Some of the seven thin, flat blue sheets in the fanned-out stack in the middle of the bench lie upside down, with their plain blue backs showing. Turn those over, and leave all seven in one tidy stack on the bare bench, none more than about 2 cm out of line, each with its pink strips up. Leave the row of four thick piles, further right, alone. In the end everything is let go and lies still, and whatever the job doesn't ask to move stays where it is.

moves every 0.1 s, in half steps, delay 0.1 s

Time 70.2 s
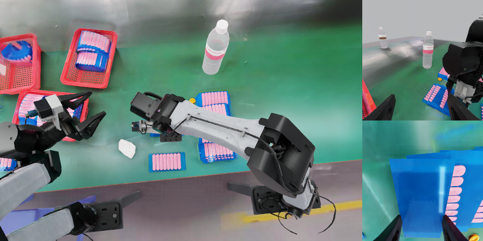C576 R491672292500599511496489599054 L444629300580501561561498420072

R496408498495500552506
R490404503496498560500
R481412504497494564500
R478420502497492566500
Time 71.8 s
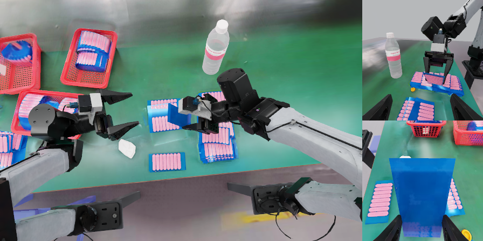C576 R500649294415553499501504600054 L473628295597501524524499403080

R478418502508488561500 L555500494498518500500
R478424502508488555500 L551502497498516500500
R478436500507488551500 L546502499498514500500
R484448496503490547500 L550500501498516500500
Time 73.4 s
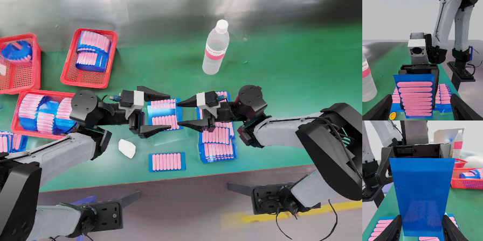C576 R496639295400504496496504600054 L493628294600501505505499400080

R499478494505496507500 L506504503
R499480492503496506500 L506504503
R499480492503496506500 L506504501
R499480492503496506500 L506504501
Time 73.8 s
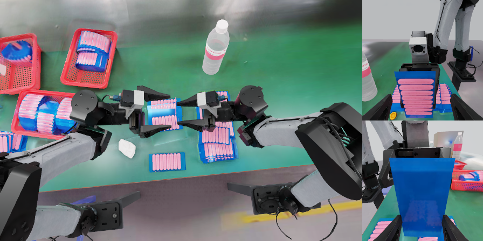C576 R496639295400503495496504600054 L493628294600501506506499400080

R499482492504496504500 L506504501
R499482492504496504500 L504504500
R499484492504496504500 L504504502
R499484492504496504500 L504504502
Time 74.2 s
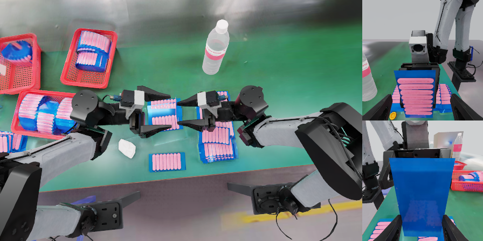C576 R496639295400503495496504600054 L493628294600501506506499400080

R499484492504496504500 L504502502
R499484492504496504500 L504502500
R499482492504496504500 L504502500
R499484494504496504500
R498484496504496504500
R500484498504498504500
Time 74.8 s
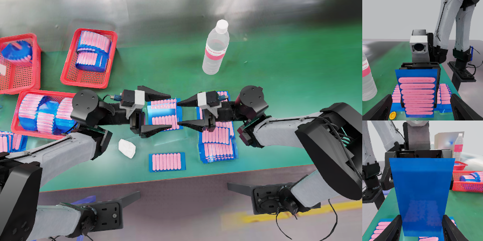C576 R496638295400503494494504600054 L493628294600501506506498400080

R498486498504498504500
R498486498
R498488498
R500488500
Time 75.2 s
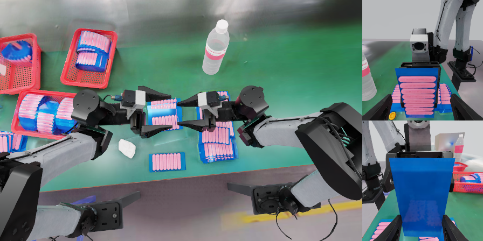C576 R496638295400502494494504600054 L493629294600501506506498400080

R500490500
R500490500
R498490498
R498490498
R498490498 L508500503
R498490500 L515500506
R500490500 L519500506
R500490500 L514500505
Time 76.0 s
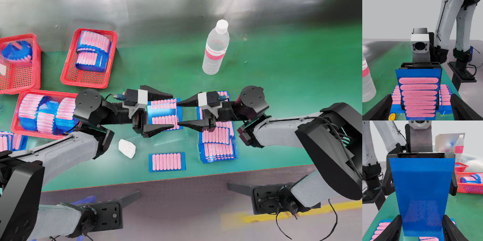C576 R496638294400502494494503600054 L495629294600501505505498400080

R500492500 L512500505
R498492500 L511500507
R498492500 L515500508
R498492500 L515500508
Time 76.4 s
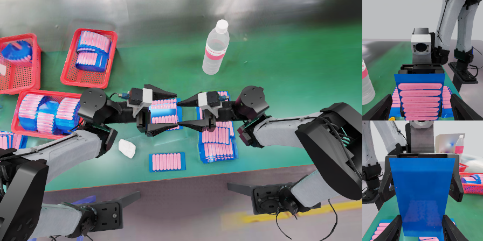C576 R496638294400502494494503600054 L498629295600501505505498400080

R500492500 L510500505500498500495
R500492500 L504500502500498500495
R500492500 L500500502500498500491
R498492500 L500500502500500500491
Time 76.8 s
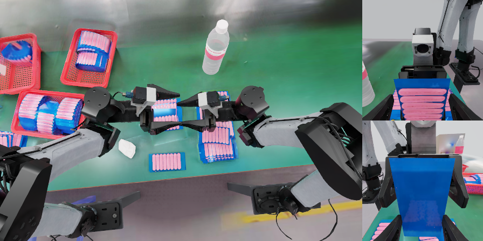C576 R496637294400501494494503600054 L499629296600501506506498400073

R498492500 L500500500500500500491
R500494500 L500500500500500500491
R500492500 L500500500500500500491
R500492500 L500500500500500500491
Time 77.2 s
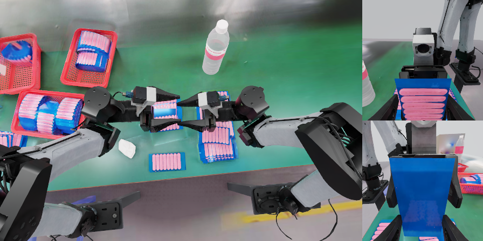C576 R496637294400501494494503600054 L499629296600501506506498400060

R498494500 L498500500500500500491
R500494500 L498502500500500500491
R500494500 L498500502500500500491
R500494500 L498500502500500500495
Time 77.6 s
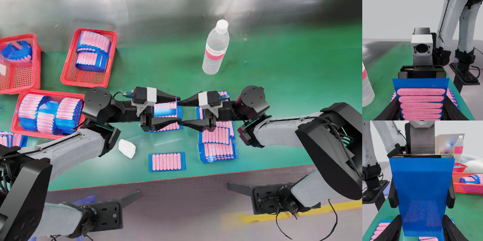C576 R496637295400501494494503600054 L499629295600501506506498400054

R500494500 L498500502500500500495
R500494500 L498502502500500500495
R500494500 L498500502500500500506
R498494500
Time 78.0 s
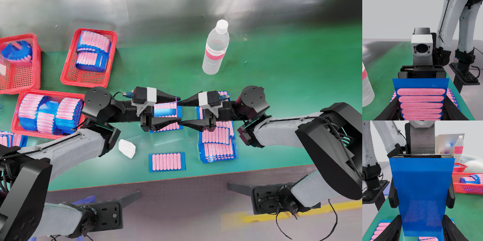C576 R496637295400501494494503600054 L499629296600501506506498400054

R498494500
R498494500
R500494500
R500494500
R500494500
R498494500
R498494500
R500494500
R500494500
R500494500
R500494500
R498494500
R498494500
R498494500
R500494500
R500494500
R500494500
R500494500
R500494500
R500494500
R498496500
R498496500
R500496500502500500518
R500496500502500500518
R506496501502500500512 L496500500
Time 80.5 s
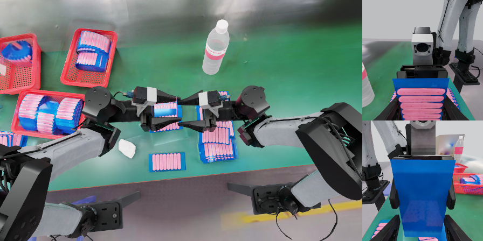C576 R496636294400501494494502600071 L499629296600502505505498400054

R512502503 L494496499
R529506507498508498500 L483500494500500516500
R545508509498514498500 L471504491499500532500
R561506514498520498500 L466506480499500546500
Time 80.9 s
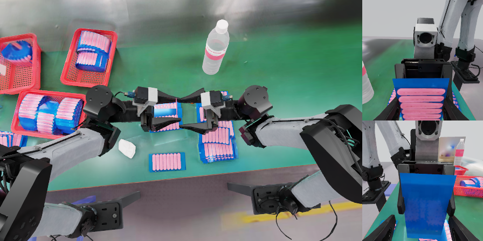C576 R499635294400500495495501600071 L498630296600507506506497400054

R563502517498520498500 L465514468498502554500
R564502521498520498500 L471548453489500561500
R562502521496520498500 L470572441485500567500
R562504523494520497500 L473576429485500567500
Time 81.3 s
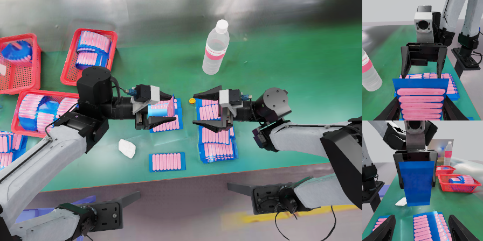C576 R508633297400499504504499600071 L495629295596527507507502400054

R560504522492520497500 L478570423489502565500
R558504524490520497500 L482564424493502564500
R554508524488520495500 L483558430495500562500
R550512521488520495500 L485556436497498562500
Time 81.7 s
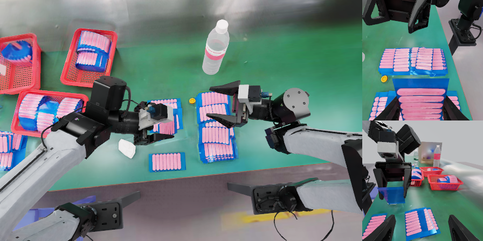C576 R519628302401497516516497599071 L494641283580560502505497400054

R546516521486520495500 L486556442500496560500
R538520518486520497500 L485556448500496560500
R532520518486520497500 L487554452500494560500
R525522515486522497500 L488554461500490558500
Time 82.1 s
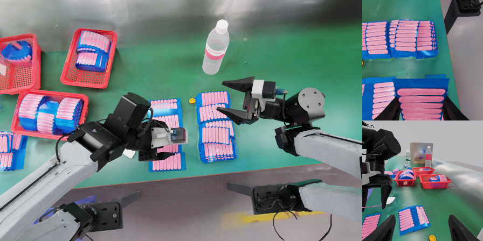C576 R525626304403498524524497597071 L494651272559581500501498400054

R520522516486524497500 L488558465498488558500
R514524516486520497500 L482546478497488544500
R510528515486516497500 L481538486500488540500
R509530513486512497500 L485530490500488536500
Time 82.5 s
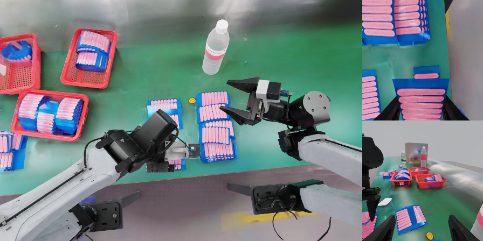C576 R527625305405498530530497595071 L494659267537593499502498400054

R507530511488510497500 L491530491500490534500
R507530509488510497500 L493524489499492526500
R507528509488510497500 L489520493499490524500
R507528509488508497500 L488514497500490522500
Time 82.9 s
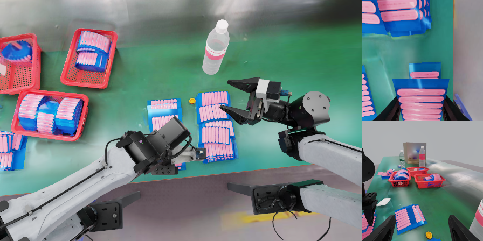C576 R527626305405498531531498595071 L493664266523597500503499400054

R505526509490508497500 L492512495498492520500
R505526509490508497500 L491514493498494520500
R505526509490508497500 L489514493498494520500
R505526509490508497500 L491514493498494520500
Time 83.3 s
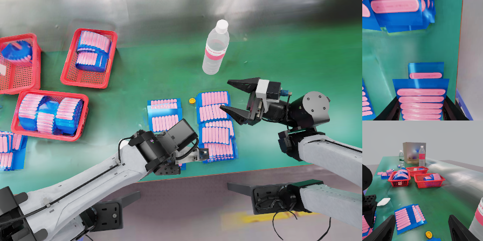C576 R527626305405498531531498595071 L494667266514599500504500400054

R505526509490508497500 L491508493498494516500
R505524509490506497500 L491502493499494510500
R503520506492504497500 L490498495499494506500
R502514504494502497500 L492496495500494504500
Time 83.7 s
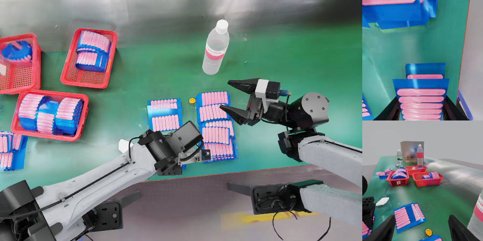C576 R528628306406500534534501594071 L494668266509600500504500400054

R502510502 L492496495500494504500
R502508502 L493496493498496504500
R502506502 L495496493498496504500
R502506500 L495496493
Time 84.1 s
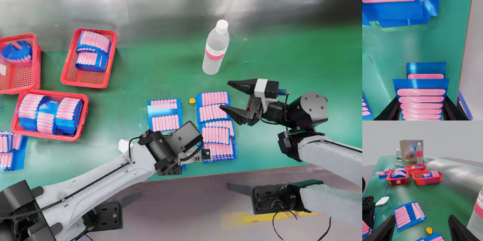C576 R528629306406500534534502594071 L493668266509600501504500400054

R502504500 L495496493
R502504502 L495496493
R502504500 L495496493
R502504500 L495496493
R502504500 L495496493
R502504500 L496498496
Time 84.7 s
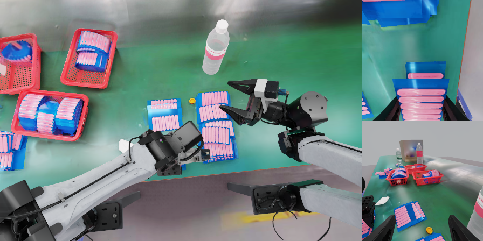C576 R528629306406501534534503594071 L493668265508600500505500400054

R502504500 L496498496
R502504500
hold
hold
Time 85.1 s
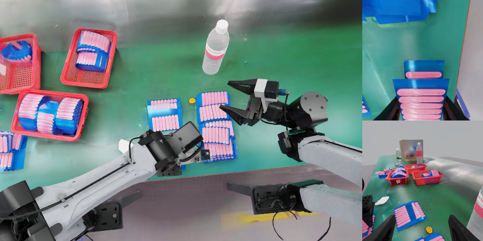C576 R528629306406501534534502594071 L493668265507600500506499400054

hold
hold
L506512499
L512524497
L510528499
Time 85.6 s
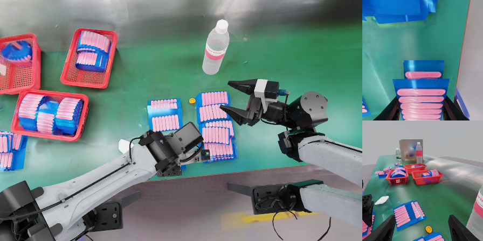C576 R528629306406501534534502594071 L493668265507600500506499400054

L506528501
L502520502500498500518
L498516500500498500518
L496510498500500500512
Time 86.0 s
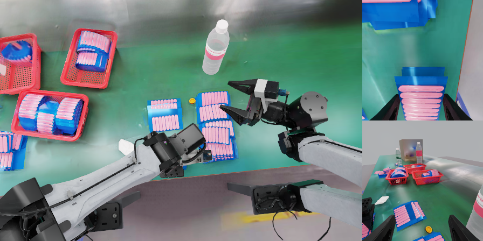C576 R528629306406501534534502594071 L494670265507600500506500400071

L494504497
L494484497
L494462497
L492450519502498504500
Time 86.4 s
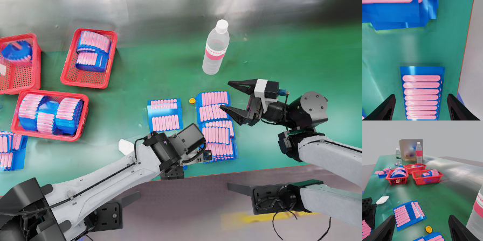C576 R528629306406501534534502594071 L494670264506600499506499400071

L492444541506496505500
L483458565506496505500
L469478579505496509500
L462496589503498512500
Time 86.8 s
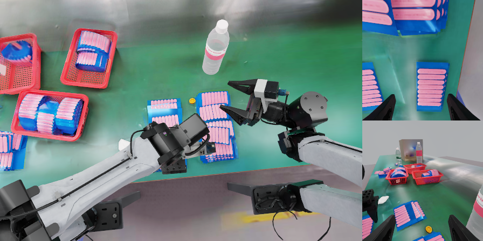C576 R528629306406501534534502594071 L495661273507600503510502401071

L472508559501502512500
L476514556499504510500
L476514556499504508500
L479516566501502506500
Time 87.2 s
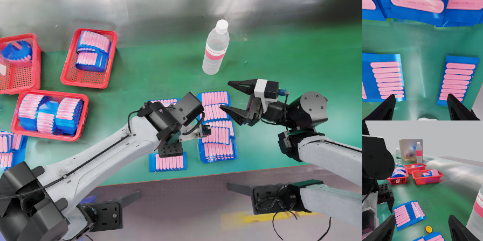C576 R528629306406501534534502594071 L492662282503600504512504401071

L477516564501502506500
L484514541501504506500
L487518531499504506500
L488522523499504506500
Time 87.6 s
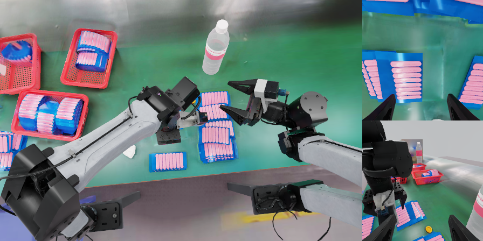C576 R528629306406501534534502594071 L490663291501600506512506401071

L487524525
L488524523502502504500
L491520525
L493518525
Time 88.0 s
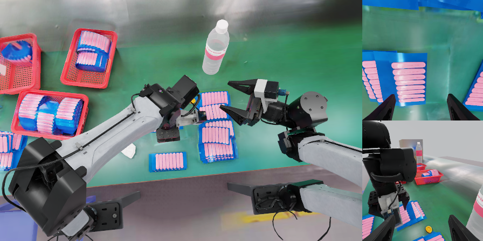C576 R528629306406501534534502594071 L489666293498600505512505401071

L493520525502500502500
L493520525
L496516522
L496510518
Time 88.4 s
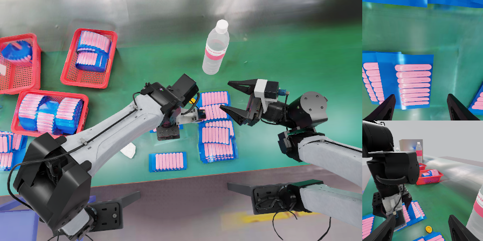C576 R528629306406501534534502594071 L489668294497600505513505401071

L496508516
L497506514
L495508512
L495508512
L495508512
L495508512
L495508512
L495508512
L497508510
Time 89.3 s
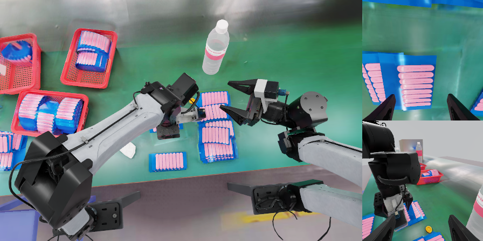C576 R528629306406501534534502594071 L489668295497600506513506401071

L497506506
hold
hold
hold
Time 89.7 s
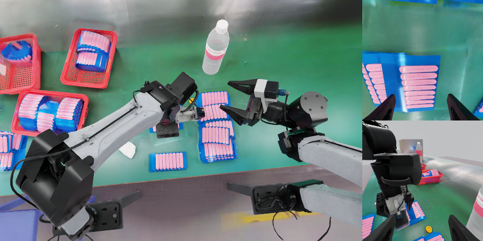C576 R528629306406501534534502594071 L488669296497600506512506401071

L491512505
L483526510
L485534508
L486540501
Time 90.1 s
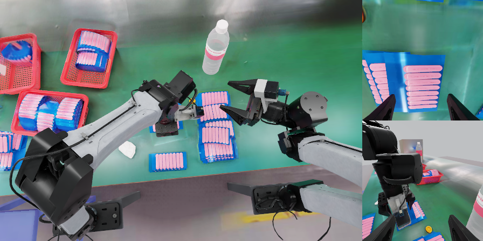C576 R528629306406501534534502594071 L487671298498600507513507401071

L494536495
L497532494
L497528494
L495530491
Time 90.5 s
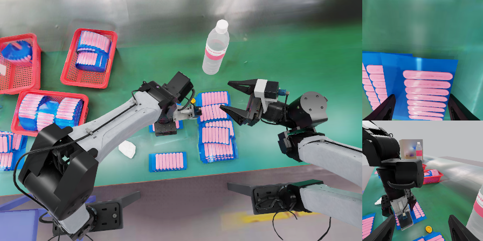C576 R528629306406501534534502594071 L486673299498600507513508401071

L495530491498502502495
L495532491498502502495
L495532489496502502491
L496532485494502499491
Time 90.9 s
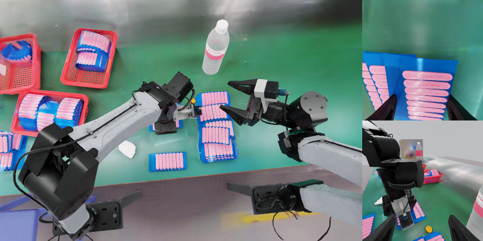C576 R528629306406501534534502594071 L486673300497600509512509401064

L496532483494502499491
L496530479492502501491
L497520476490502501491
L497508474490502501491
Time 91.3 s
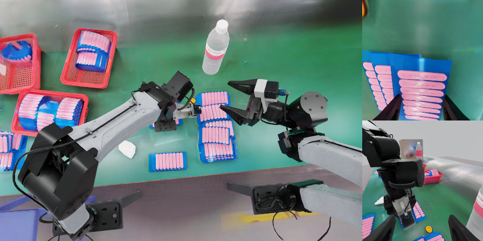C576 R528629306406501534534502594071 L486673301497599511512511401055

L497478470490502501495
L497450470490502499495
L500430448488504499495
L505414434488504497506
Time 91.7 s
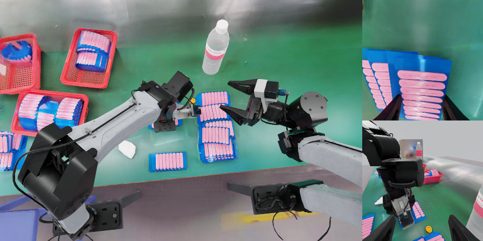C576 R528629306406501534534502594071 L485671299496600508512508401055

L511422415492504495500
L517442399492506495500
L514466387490504497500
L504484410490500499500
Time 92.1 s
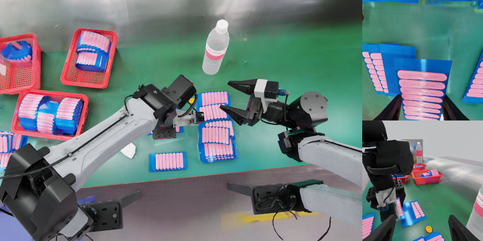C576 R528629306406501534534502594071 L488662288498600507507507400055

L501494416490496499500
L502498422492496497500
L503500418494496497500
L510496427494498495500
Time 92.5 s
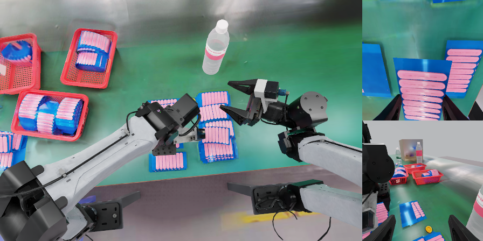C576 R528629306406501534534502594071 L487663276496600502506503400055

L510494445497496494500
L509500457497494494500
L506504462499496494500
L506504464497496494500
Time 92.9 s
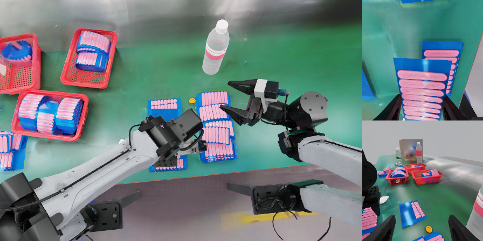C576 R528629306406501534534502594071 L488665270496600501506501400055

L505502468499498494500
L507500473499498494500
L507500471499498494500
L507500471497498494500
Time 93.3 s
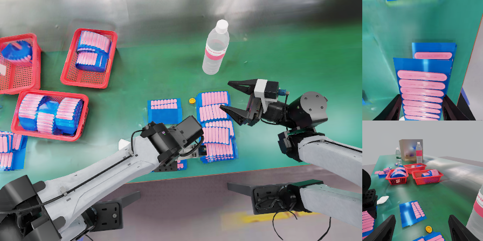C576 R528629306406501534534502594071 L488666268496600501505501400055

L505498472497498494500
L504494478499498494500
L504492482499498494500
L504490484
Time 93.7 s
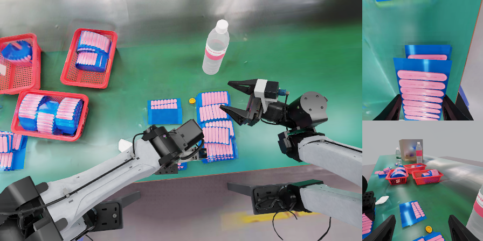C576 R528629306406501534534502594071 L488667266497600500505500400055

L502490484
L502490484
L502490484
L502492484
L502492484
L500492484
L500492482
L500490482
L502490484
L502490484
L502490484
L502490484
L502490484
L502490484
L502490484
L501492486
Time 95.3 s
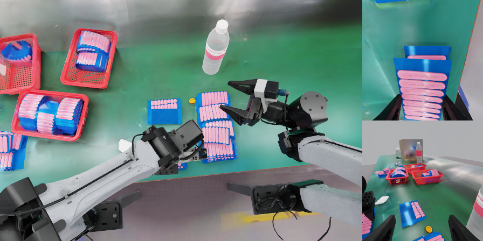C576 R528629306406501534534502594071 L489667266498600500505500400055

L499496490
L499500494
L496502496
L498500496
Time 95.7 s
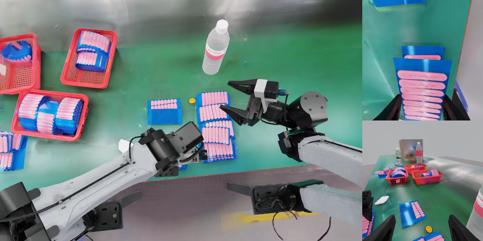C576 R528629306406501534534502594071 L489666265499600500506500400055

L498500496
hold
L500520498
L500540498
L502542498
L504536500
L506526503500500502518
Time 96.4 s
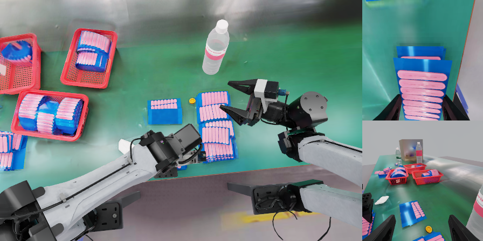C576 R528629306406501534534502594071 L489669264500600500506500400055

L504520500500500502518
L500512498498500504512
L498506498
L496486500
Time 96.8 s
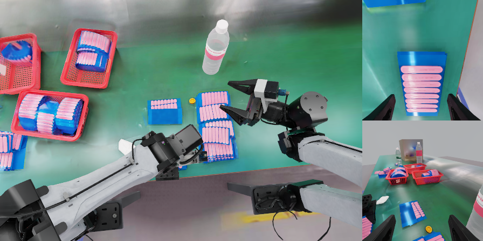C576 R528629306406501534534502594071 L490670264501600501506501400072

L496466500
L496456518
L494454536
L486466557500504502500
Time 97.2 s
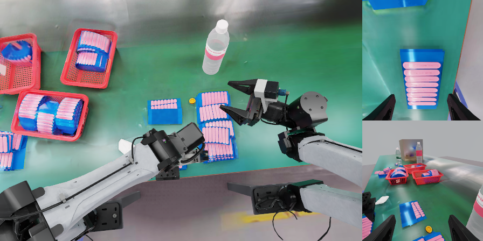C576 R528629306406501534534502594071 L490666265500600500506500400072

L476478578
L476490578497506506500
L477506580497508508500
L477514580495510508500
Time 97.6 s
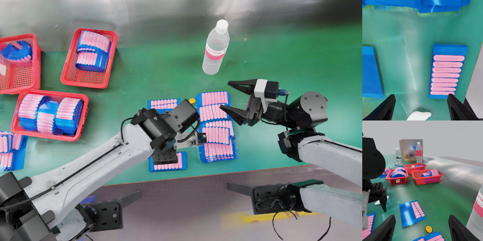C576 R528629306406501534534502594071 L488661278501600501508501400072

L475516586495512508500
L478514570497510506500
L481518564497510506500
L482522556495510506500
